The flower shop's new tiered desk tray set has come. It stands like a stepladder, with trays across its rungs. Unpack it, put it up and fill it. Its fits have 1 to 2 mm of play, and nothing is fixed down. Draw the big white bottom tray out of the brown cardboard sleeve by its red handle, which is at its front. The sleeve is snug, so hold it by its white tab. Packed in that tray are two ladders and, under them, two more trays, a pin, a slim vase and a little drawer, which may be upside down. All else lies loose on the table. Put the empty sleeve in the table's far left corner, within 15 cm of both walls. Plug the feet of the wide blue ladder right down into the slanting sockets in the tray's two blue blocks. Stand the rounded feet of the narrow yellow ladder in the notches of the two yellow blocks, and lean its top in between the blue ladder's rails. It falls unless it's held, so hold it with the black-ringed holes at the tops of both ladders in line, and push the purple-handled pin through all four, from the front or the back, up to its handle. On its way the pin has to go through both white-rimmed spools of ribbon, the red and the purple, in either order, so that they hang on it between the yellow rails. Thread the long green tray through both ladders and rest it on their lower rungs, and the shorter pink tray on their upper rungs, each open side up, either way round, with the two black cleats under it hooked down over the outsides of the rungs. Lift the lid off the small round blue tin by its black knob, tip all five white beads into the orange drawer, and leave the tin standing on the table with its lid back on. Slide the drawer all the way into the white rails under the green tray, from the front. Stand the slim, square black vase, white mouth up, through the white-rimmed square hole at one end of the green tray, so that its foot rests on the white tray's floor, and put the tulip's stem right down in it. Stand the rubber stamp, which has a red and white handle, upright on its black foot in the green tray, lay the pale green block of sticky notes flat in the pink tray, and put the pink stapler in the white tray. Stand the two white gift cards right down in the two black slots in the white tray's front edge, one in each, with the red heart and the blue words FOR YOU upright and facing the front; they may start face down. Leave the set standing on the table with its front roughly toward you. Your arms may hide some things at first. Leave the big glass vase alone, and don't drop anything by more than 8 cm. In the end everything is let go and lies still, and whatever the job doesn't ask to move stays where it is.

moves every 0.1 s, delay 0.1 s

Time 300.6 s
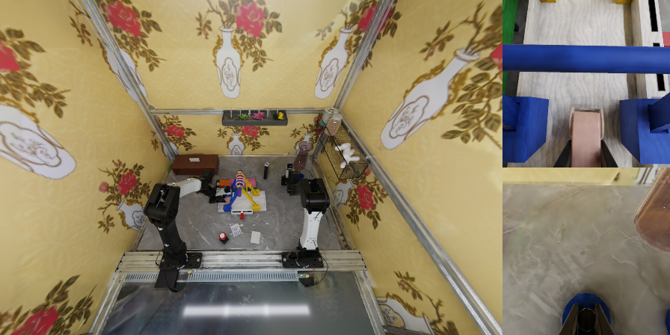C549 R562719410500558581600499500015 L456715360557582501504499400023

L502498502
L501498502
L501498502
L500498502
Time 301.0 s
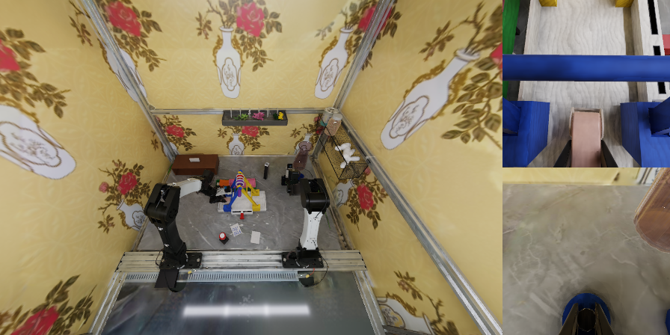C549 R562719410500558581600499500015 L457715360558582502504499400023

hold
hold
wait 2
R500500500500500500536 L500501499500500501515
R500500500500500500536 L500501499500500501515
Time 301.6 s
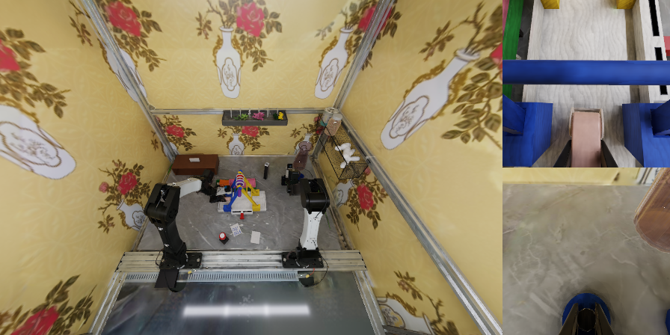C549 R562719410500558581600499500023 L457715360558582502504500400024

R500500500500500500527 L500500499500500501514
hold
hold
hold
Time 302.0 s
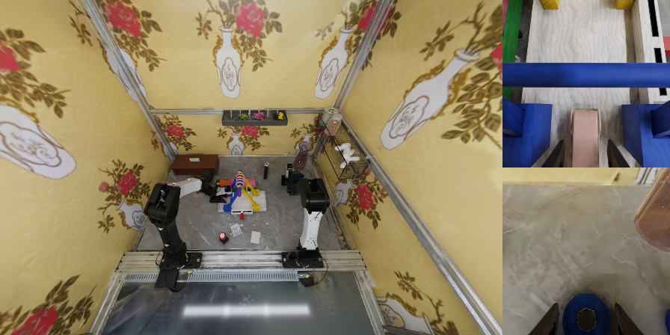C549 R562719410500558581600499500050 L457715360558582502504500400037

hold
R500492499499500500500 L495495498499500501500
R500484497498500500500 L491489496498500501500
R500473499 L488478498
R500459502501500500500 L487468499501500500500
R500459505504500500500 L487464502
R500468505504500501500 L489466502504500499500
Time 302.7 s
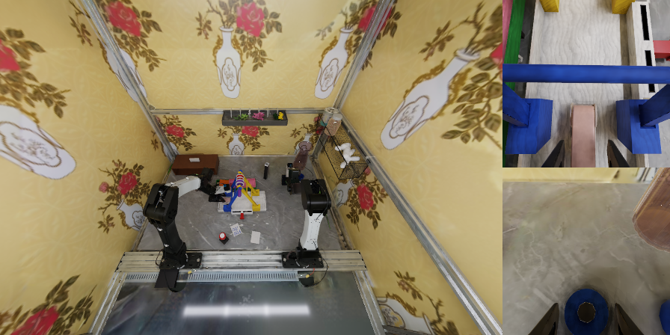C549 R562713409500559581600499500050 L455708360557582501505498400037

R500482502 L492479499
R500489501 L494489497
R500487501 L493494502500502500500
R500487502 L492493508500502501500
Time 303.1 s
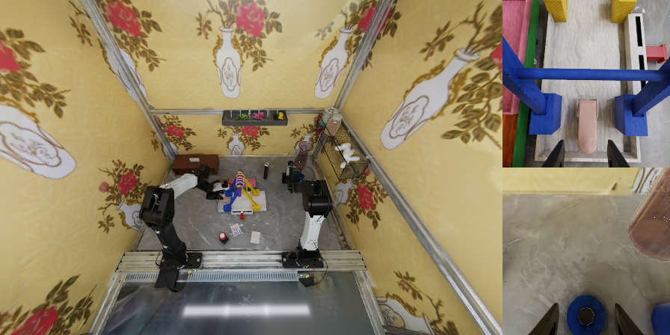C549 R562712409500559581600499500050 L454704360557582502505499400037

R500486503 L489493523500502501540
R500486503 L486498531498502502540
R500491502 L483501536497501502527
R501497500 L482502535497501502507
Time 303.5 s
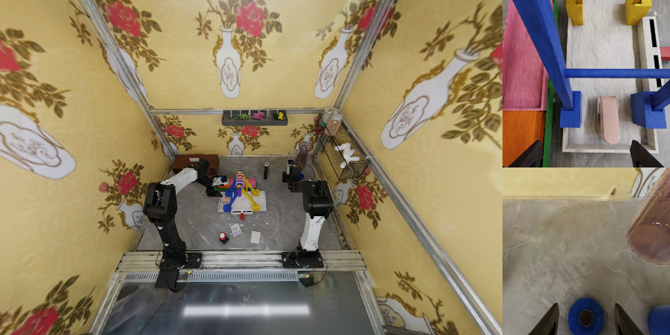C549 R562708410500558582600499500050 L452701372557582503505500400080

R500502500 L484500529498502502500
R500503500 L485500529498502502500
R500502500 L486501527498502502500
L487503522498501502500
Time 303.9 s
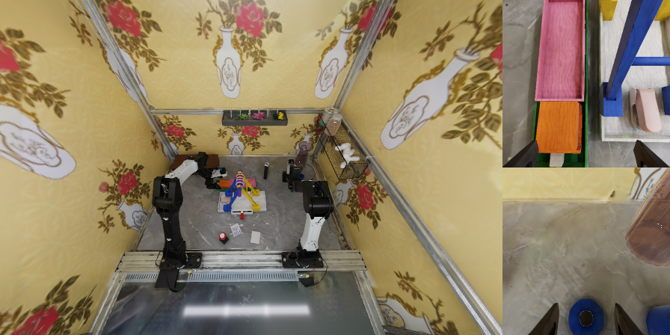C549 R562708410500558582600499500050 L449699385557582504504502400083

L488505517498501502500
L489505512498501502500
L490505513499501502500
L491510507
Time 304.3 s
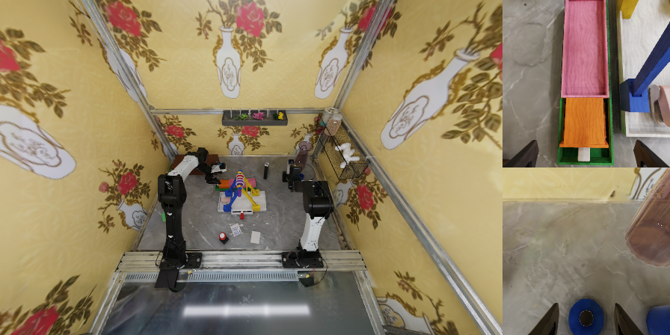C549 R562708410500558582600499500050 L447699392556582505504503400083

L491514501
L492516498498501502500
L492518497498501502500
L492520497498501502500
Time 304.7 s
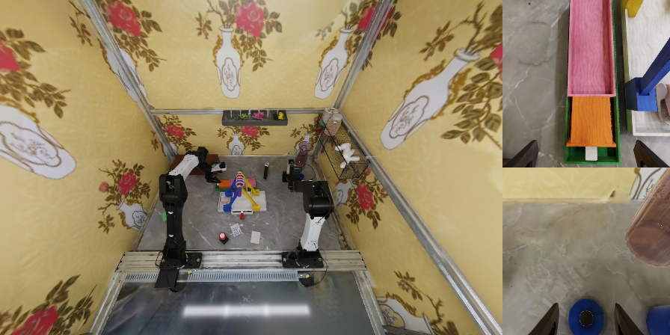C549 R562708410500558582600499500050 L447700393556582505504503400083

L492522496498500502500
L493520498
L493516499
L493511501
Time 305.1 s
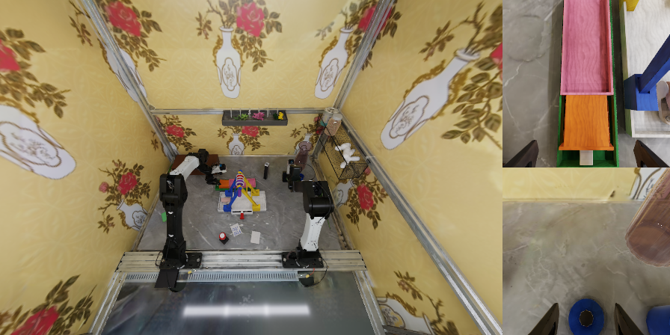C549 R562708410500558582600499500050 L447703392556583503504501400083

L493510500
L493510499
L493510498
L493510498
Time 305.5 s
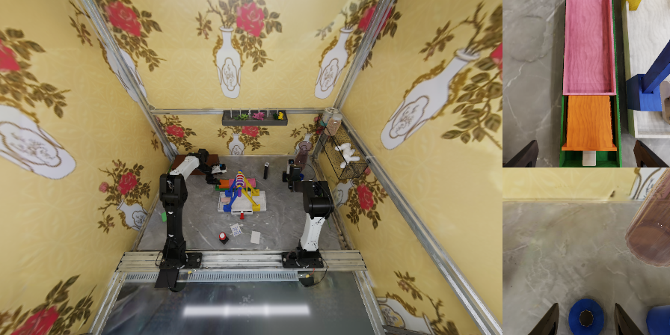C549 R562708410500558582600499500050 L447703392556583504504502400083

L493509498
L495506500
L498505500
L500503500
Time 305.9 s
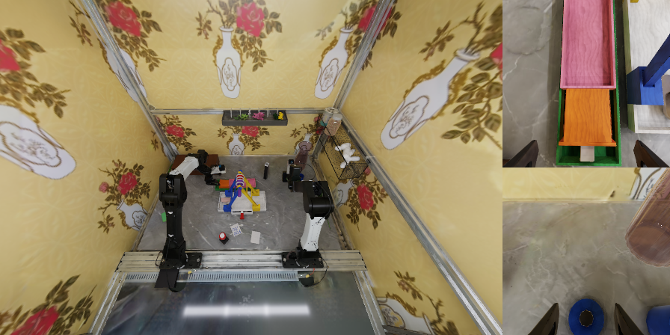C549 R562708410500558582600499500050 L445705392555584503504501400083

hold
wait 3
L500506501
L499512502
L499516502501500501500
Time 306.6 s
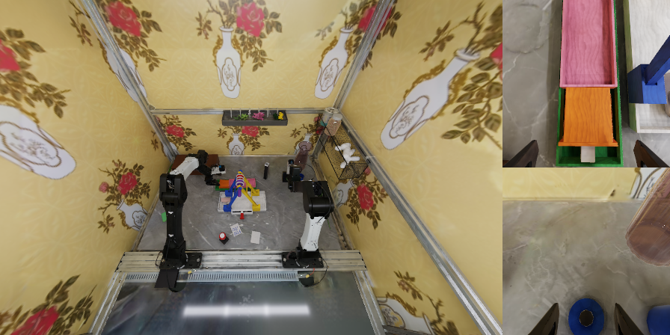C549 R562709410500558581600499500050 L445707392555584503504501400083

L499512502
L499509502
L499506502
L499508500500500500500
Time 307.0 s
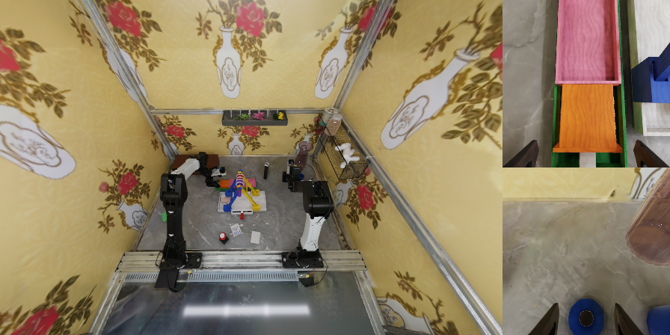C549 R562709410500558582600499500050 L445711392554584503504501400083

L499508500
L499507501
L498508500
L498506500
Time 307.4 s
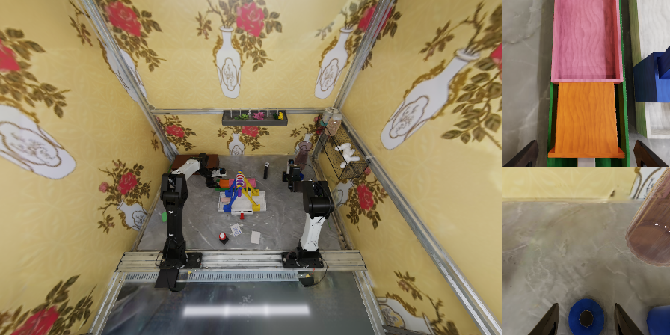C549 R562709410500558582600499500050 L445713391554584503504501400083

L499503501
L499501501
hold
hold
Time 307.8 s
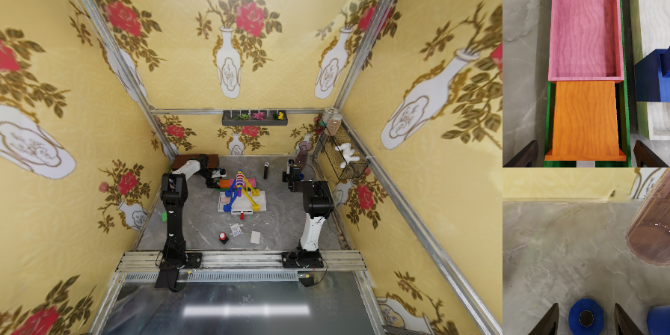C549 R562709410500558582600499500050 L444714391554584503504501400083

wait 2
R495501495495499503500 L498501500
R490501490491498507500 L498502500
R482492487487497513500 L498501500499500500460
R476482485485496517500 L499501500499500500460
